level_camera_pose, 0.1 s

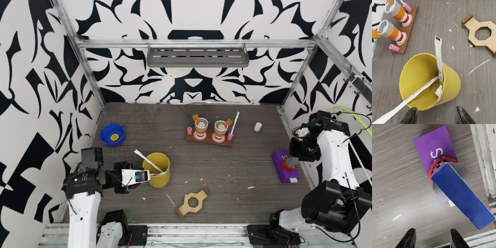R 459 693 405, 6 98 16, 94 0 -35, 35. L -159 664 307, 63 66 42, 9 48 -88, 39. Camera 883, 1 77 64, 100 -1 0
R615673351506598516594500465035 L460666327563566542509548412039

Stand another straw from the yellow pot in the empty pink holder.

R615673351506598516594500465036 L460667327562563546516547413039
